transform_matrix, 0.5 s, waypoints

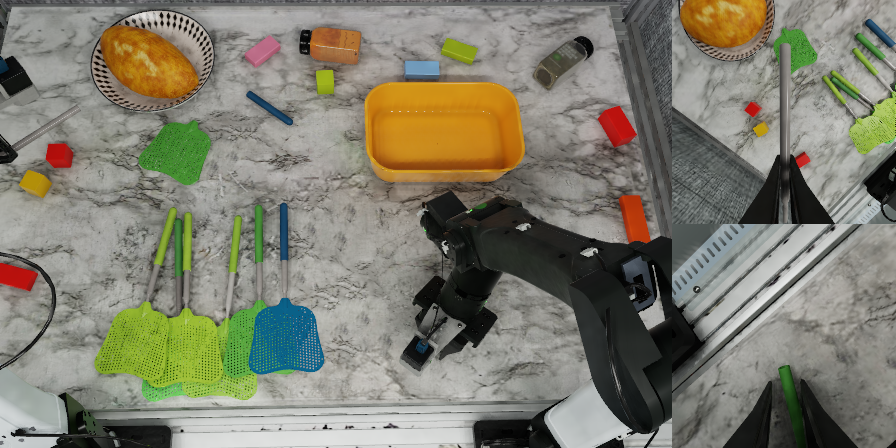R 137 -161 16, -46 23 -86, 63 76 -13, 27. L 362 402 193, 20 -26 -94, -77 -64 1, 8. Camera 6 -4 850, 36 -2 -93, -2 -100 2
right matrix: -0.628 0.631 -0.456 0.137 0.604 0.764 0.226 -0.161 0.491 -0.134 -0.861 0.016; gripper: 0.027
left matrix: 0.603 -0.772 0.202 0.362 -0.727 -0.635 -0.260 0.402 0.329 0.010 -0.944 0.193; gripper: 0.008

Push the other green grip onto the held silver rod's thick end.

right matrix: -0.651 0.628 -0.425 0.143 0.599 0.770 0.219 -0.160 0.465 -0.112 -0.878 0.012; gripper: 0.008
left matrix: 0.602 -0.772 0.202 0.362 -0.727 -0.635 -0.260 0.402 0.329 0.010 -0.944 0.193; gripper: 0.000
